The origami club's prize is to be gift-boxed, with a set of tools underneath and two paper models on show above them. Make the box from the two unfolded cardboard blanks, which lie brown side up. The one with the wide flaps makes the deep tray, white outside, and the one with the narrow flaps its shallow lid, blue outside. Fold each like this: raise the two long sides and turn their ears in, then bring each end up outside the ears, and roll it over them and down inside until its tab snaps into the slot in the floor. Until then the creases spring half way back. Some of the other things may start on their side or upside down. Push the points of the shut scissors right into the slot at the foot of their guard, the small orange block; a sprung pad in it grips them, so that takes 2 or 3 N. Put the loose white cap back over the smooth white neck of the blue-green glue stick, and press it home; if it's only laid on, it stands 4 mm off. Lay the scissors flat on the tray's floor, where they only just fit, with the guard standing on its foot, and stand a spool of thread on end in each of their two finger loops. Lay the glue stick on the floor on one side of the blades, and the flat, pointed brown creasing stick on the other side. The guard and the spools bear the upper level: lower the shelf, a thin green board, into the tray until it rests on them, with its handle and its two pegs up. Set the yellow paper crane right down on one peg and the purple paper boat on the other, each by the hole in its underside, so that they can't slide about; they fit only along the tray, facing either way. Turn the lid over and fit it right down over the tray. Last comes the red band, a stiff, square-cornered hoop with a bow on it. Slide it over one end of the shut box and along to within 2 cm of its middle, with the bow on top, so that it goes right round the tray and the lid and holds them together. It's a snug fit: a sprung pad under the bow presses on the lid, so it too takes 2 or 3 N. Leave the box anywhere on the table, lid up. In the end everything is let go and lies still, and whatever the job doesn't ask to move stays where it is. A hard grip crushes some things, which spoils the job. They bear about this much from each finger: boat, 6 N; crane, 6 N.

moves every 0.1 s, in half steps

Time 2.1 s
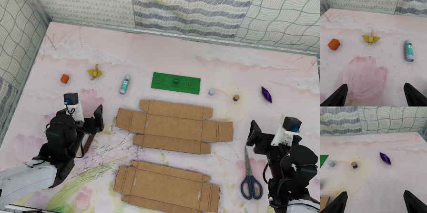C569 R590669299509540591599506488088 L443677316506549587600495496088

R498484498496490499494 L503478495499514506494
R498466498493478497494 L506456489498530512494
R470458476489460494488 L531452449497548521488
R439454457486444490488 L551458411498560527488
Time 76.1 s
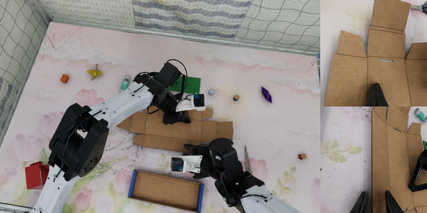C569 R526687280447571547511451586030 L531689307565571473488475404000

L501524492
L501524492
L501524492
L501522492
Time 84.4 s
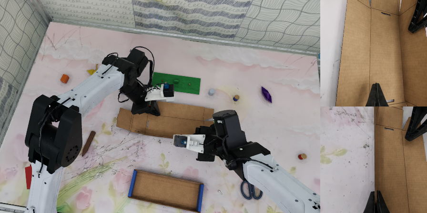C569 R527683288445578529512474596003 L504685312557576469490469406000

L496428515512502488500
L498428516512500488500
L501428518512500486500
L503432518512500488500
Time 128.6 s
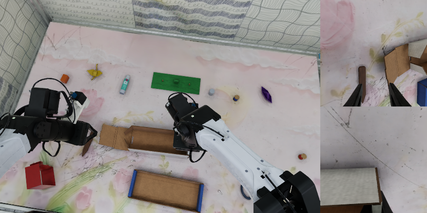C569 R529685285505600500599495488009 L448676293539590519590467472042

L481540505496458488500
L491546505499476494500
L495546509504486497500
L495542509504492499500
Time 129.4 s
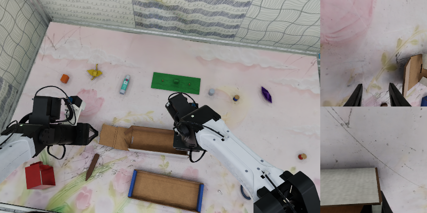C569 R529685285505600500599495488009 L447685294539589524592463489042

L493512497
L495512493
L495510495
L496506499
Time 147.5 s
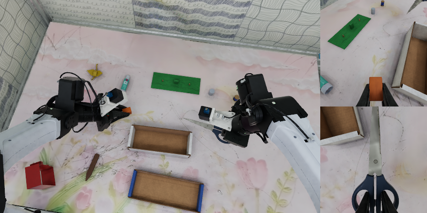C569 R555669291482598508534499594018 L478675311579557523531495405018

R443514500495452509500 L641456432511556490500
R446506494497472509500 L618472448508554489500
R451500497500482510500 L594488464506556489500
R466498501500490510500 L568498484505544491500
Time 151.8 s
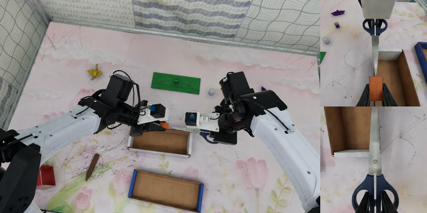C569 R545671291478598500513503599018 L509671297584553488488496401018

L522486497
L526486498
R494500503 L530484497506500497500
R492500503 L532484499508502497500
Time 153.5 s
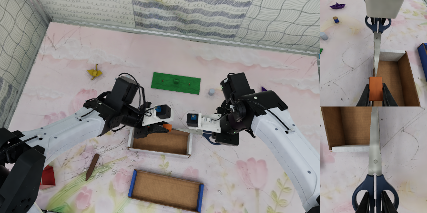C569 R547672290481598499514504599018 L511673297582557490492493401018

R483494505503496508500 L530474499511508490500
R483494505503496508500 L530474499511508490500
R483494505503498508500 L530474499511508490500
R483494505503496508500 L518476501510508488500
R483494505503496508500 L509476503510508488500
R483494505503496508500 L501478504510508488500
R483494505503496508500 L500478502510508488500
R486494500501498506500 L498480500508508489500
R490494498 L495482497506508489500
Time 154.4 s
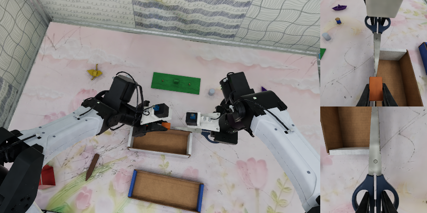C569 R546672292480598501514501599018 L510673298583555491492495400018

R491496495 L491484495507508491500
R495496493 L487486496507508491500
R497496492 L485488496507506493500
R501496494 L487488496505506493500
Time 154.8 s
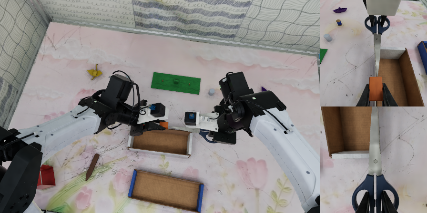C569 R545671292477597501513502599018 L508672299584554490491496401018

R505498495 L491488493505506495500
R508498497 L495486493505504495500
R510500497 L497488492504504497500
R510500499 L497488494
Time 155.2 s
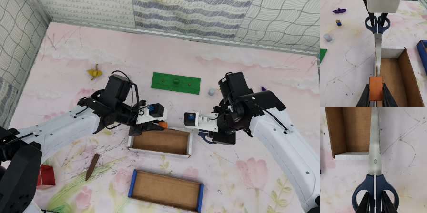C569 R544671291477597500513503599018 L508673298584553489490496401018

R510500500 L497486494
R510500500 L497488496
R510502502 L497488496
R510502502 L497490496
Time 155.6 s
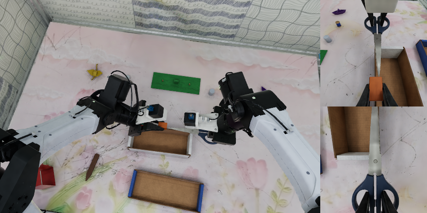C569 R544671291476597499512504599018 L507672298584553489489498401018

R510504502 L500492498
R511504504 L500494498
R513504504503502493500
R511504504
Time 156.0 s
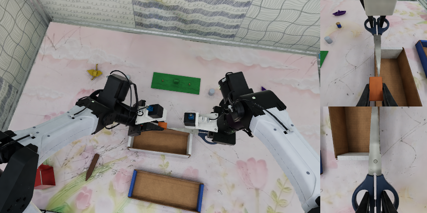C569 R544671291476597499512504599018 L507671298584553489488499401018

R511504504
R510504502
R510504502
R510504500
R510504499 L498504502
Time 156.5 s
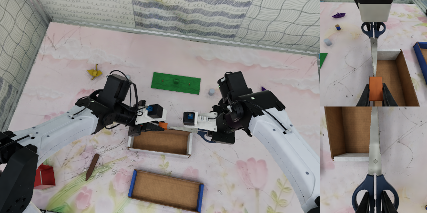C569 R543671292476597501512501599018 L508670297585551488487498401018

R513502494 L499506504
R513502494 L499506504
R511502494 L499506504
R513502494 L496504503
R513500494 L496502503
R511500494 L496502501
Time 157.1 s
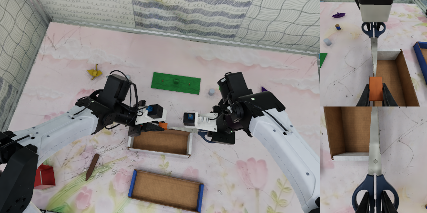C569 R544671292477597502512501599018 L508670297585551488487498401018

R508500497 L498502502
R508502497
R504500497
hold
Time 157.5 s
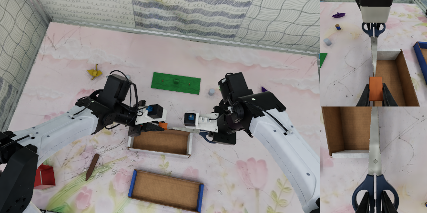C569 R545671291479598502512501599018 L508670297585551488487498401018

hold
hold
hold
hold
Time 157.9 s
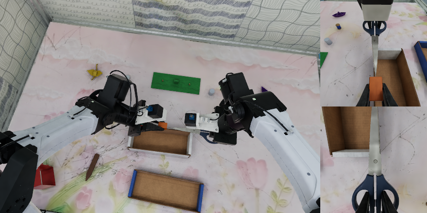C569 R545671291479598501512501599018 L508670298585552489488499401018

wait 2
R496498499 L500502498
R496498499 L501502496
R494498499498498502500 L503502495
R491498497 L503502493
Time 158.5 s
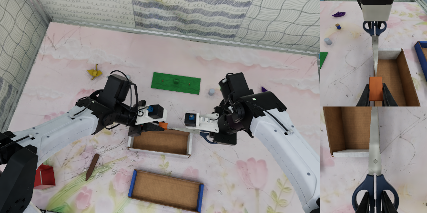C569 R545671291479598501512502599018 L508670297585552489488499401018

R490498498500496502500 L503504493500502500500
R490498500 L503504493
R488498500 L505502495
R488498500 L505502493
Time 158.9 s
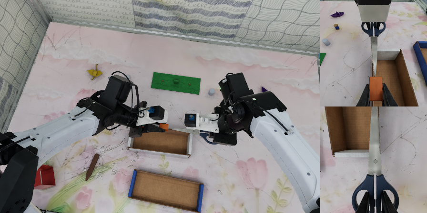C569 R545671291478598501512502599018 L508671296584552488487499401018

R490498501 L503502495
R490498501
R490498501
R490498501
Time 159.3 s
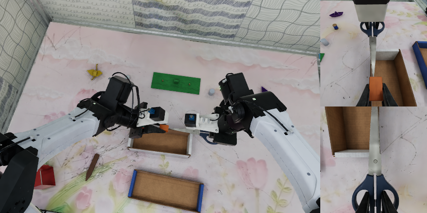C569 R545671291478598501512502599018 L509671296584553488487498401018

R490498501
R492498501
R494498501
R496498503
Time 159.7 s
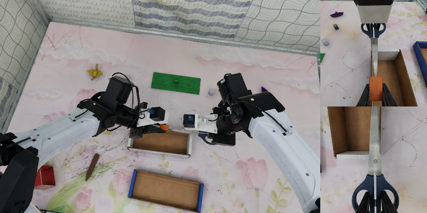C569 R544671290478598500511502599018 L509671296584552488487499401018

hold
hold
L508500499500498500500
L514498498498496500500
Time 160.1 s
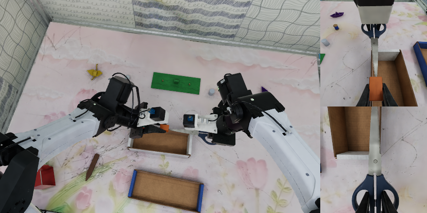C569 R544671290478598500511502599018 L509671296585552488487499401018

L520496497
L520496501
L519496503
L522494501
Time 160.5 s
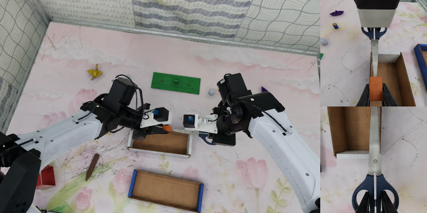C569 R544671290479598500511502599018 L511671295584553489489497401018

L527492502
L529492502
L523492503
L519492505
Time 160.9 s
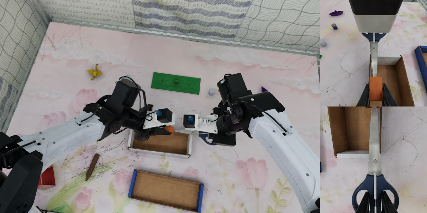C569 R544671290479598500511502599018 L513671295584554490490497401018

L515492506
L515492506503502495500
L515492506503502495500
L515492506503502495500
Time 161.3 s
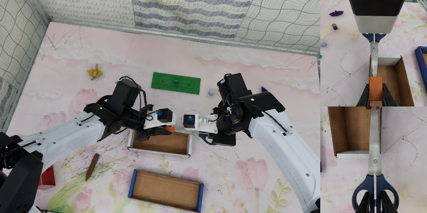C569 R544671290479598500511502599018 L513671295584554490490497401018

L513494506503502495500
L511494506
L509496507
L509496505
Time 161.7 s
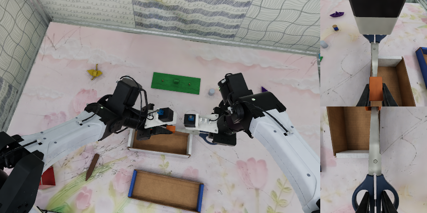C569 R545671290478598501512502599018 L514671295584553490490497401018

R496502501 L507496503
R496502499 L504496501
R496502499 L504496499
R496502499 L504496499
R494502499 L504496499
R496502499 L504496499
R496502499 L504496499
R493502497 L502496500
R493502497 L502496500
R493502497 L502496498
R496502499 L502496498
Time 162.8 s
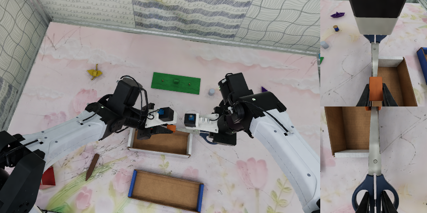C569 R545671291479598501513502599018 L514671296584553491490498401018

R496502499 L502498500500500500521
R496502499 L500502500500500500521
L464490503499498504513
R525504502499504492500 L416494509490492512500
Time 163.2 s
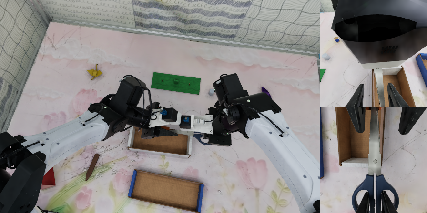C569 R540670290474597500508502600018 L517667295587548488486502401037

R529506502499504490500 L390504535479470521500
R529506502497504490500 L379510557470450529500
R472510490499504490500 L382526573459432537500
R414516477499504490500 L383544580450418542500
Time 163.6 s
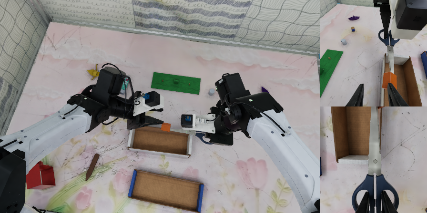C569 R540671290476597501509501600018 L505664306586551501504494400038

R364520470499506492500 L382554587442410545500
R339524468499508494500 L378558589440404547500
R396516492502514498500 L374562592438400548500
R453508511506516497500 L370574589435400548500
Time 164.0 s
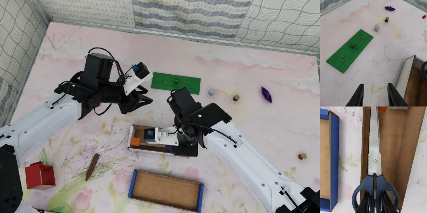C569 R518674282479598497504504600018 L495664322575563522543479412038

R495500521506516499500 L364588579431398549500
R504500524506514497500 L357592572429398549500
R501498520506510499500 L363586555434406546500
R498498516504508499500 L369580540438414544500
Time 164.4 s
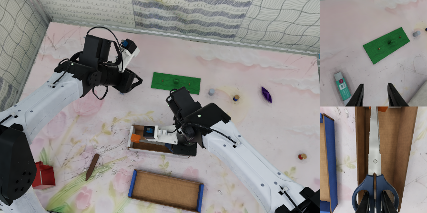C569 R518674283480598499509502600018 L484668339555577533576469443038

R498500514504506499500 L381574516445430539500
R500502510 L393570500453442535500
R501504504 L408564480460458530500
L421558472468470527500
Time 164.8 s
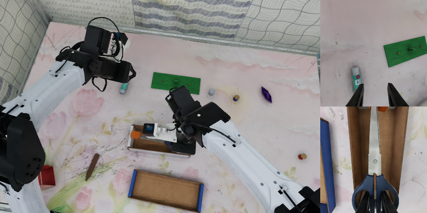C569 R518674285480598502511501599018 L478671344544584533588468464038

L428550468473478524500
L433546470477482524500
L435544471477484524500
L435544473479486523500
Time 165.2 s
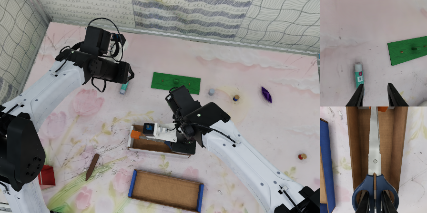C569 R518674285480598502511501599018 L476673343540586531590469469038

L442540474481488521500
L456532476484492517500
L474524478488496512500
L489516481491498507500
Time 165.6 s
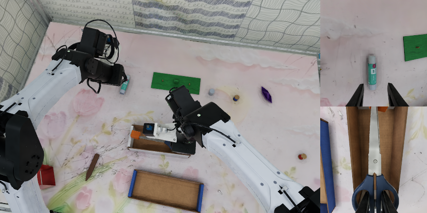C569 R518674285480598502511501599018 L469676341532590528593474475038

L496512486494500503500
L501508492
L503506495
L504502497
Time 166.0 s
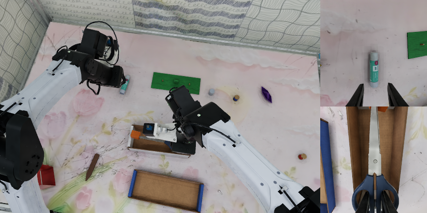C569 R518674285480598502511501599018 L468677340531591526594475476038

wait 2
L504498501
L505496503
L503496504
L503496504
L503496504
L504498501
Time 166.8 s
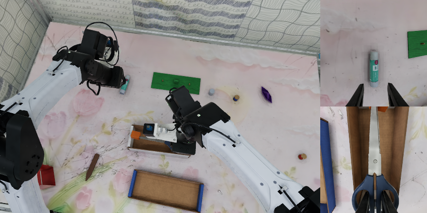C569 R518674285480598501511501599018 L469677340531591526594475476038

L503498504
R500522502 L503496504
R500542502 L501496504
R501542504 L501498504
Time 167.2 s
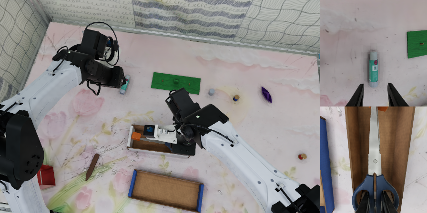C569 R518677284481598500511502599018 L469677340532591526594475476038

R499542508 L501498504
R496534513504502499500 L501498504
R496530513
R498522510
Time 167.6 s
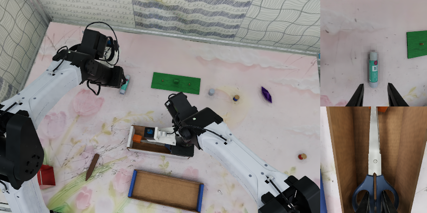C569 R518684284481598500511502599018 L469677340532591526594475475038

R497518509
R499516508
R499518508
R499520506 L500496502
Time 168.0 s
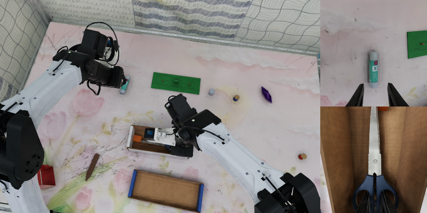C569 R518687285481598500511502599018 L469678340532591526594475475038

R499518506 L500496502
R501518506 L500496502
R501512506 L500496502
R501510504
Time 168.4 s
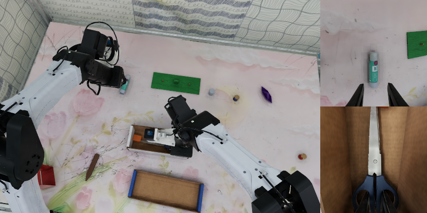C569 R518688285480598501511501599018 L469677340532591526594475475038

R502508502
R502508502
R502506502
R502506502
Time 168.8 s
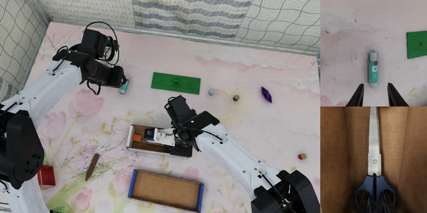C569 R517689285480598502511501599018 L469677340532591526594475475038

R502504502
R504504499
hold
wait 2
R502500500500500500514
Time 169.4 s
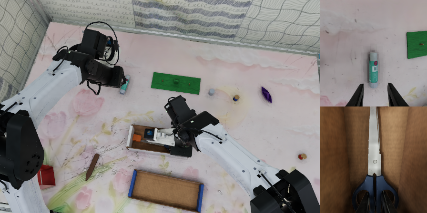C569 R518689285481598502512501599020 L469677340532591526594475475038

R500500500500500500510
R502486500500500500505
R504472499
R506448497
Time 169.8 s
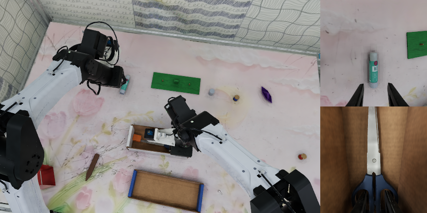C569 R518689285481598502512500599028 L469677340532591526594475475038

R504422499
R502384502
R499354504505500505500
R511358519505510507500
